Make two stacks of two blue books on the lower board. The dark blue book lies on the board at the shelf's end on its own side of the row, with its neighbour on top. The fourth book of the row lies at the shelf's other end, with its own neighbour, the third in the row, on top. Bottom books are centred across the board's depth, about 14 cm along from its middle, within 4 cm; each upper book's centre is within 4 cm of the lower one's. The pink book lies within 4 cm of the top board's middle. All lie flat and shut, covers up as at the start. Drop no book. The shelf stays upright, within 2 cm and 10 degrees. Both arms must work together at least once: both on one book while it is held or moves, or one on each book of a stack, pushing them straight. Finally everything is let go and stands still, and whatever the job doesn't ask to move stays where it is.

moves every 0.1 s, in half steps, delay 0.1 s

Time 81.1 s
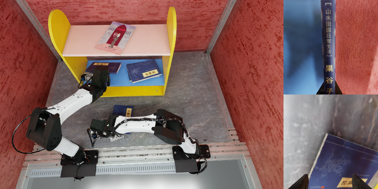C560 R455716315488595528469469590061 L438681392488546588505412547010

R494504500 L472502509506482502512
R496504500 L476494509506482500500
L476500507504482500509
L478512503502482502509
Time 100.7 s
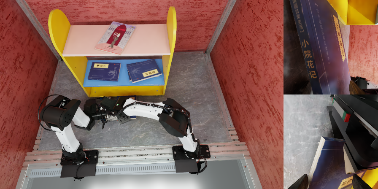C560 R465713336491595529464470588062 L461723346589533531534406503054

R484460535516504509500 L507488522508494492484
R484462535516504509500 L497490522508494490470
R484462535516504509500 L491488520506496490479
R485466527514504509500 L493490514506498490477
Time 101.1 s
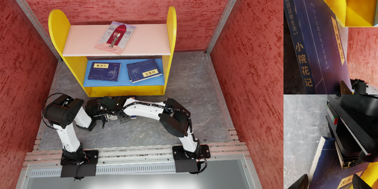C560 R465712337491595530464469588062 L463723347589531533531405503024

R478468509509502510500 L491490512508498492487
R474480459496494510500 L494488506508498492489
R476490425486490507500 L494498500504498496491
R496486416484490507500 L494494498504498496492
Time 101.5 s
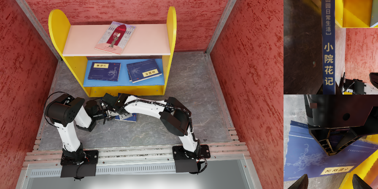C560 R466710343493593537467463587062 L463722347590528534529404502009

R520482415484492507500 L494492500504498498492
R556476415484494507500 L492478494504498502492
R572470415486496507500 L491466486504498504492
R576470418486496507500 L489450477506498508492
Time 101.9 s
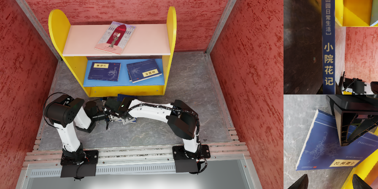C560 R473707335492593536465464586062 L462721345590529534529404503009

R568474419486496507500 L489444475507500512492
R549486430486494507500 L489458481505500512492
R533496438486494505500 L491478484499500512492
R513504449486494503500 L495506488493500512492
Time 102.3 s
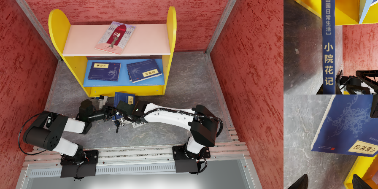C560 R486701329490593536466462586062 L460710341588530536533405498009

R498508456484494503500 L496516494494500508492
R492510460484496503500 L498508502
R492510460484496503500 L500498508508500502492
R492510460484496503500 L502494508510500500492
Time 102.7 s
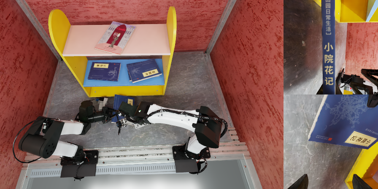C560 R487701328490593536465462586062 L460713339587535534536407505009

R492510460486496503500 L502492510510500500492
R494508466486496501500 L502492508508500500492
R495506476490498502500 L502490508508500498492
R499502488494498502500 L502490508508500498492
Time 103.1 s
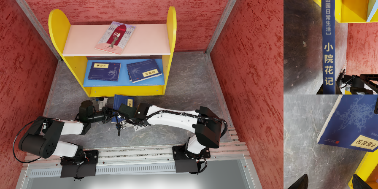C560 R486702325489594532464466587062 L460713339587535535537407504009

R498500494 L502492506506500498492
L502494504
L502496504
L500496502
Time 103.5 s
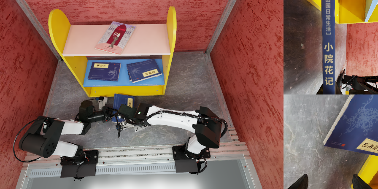C560 R486703323488595529464468588062 L460712340587534536536407501009

hold
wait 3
R500498502 L484516505480478503492
R502496500 L468534508460456508492
R506492498 L446560489443440519492
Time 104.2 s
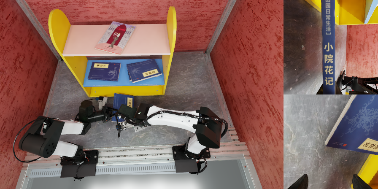C560 R487702323488595529464468588062 L459712341585535538536407504009

R510490496 L430586462434432531492
R518486495 L424552462454428532492
R524484491 L421514470476426533492
R529482489 L439446485503428522492
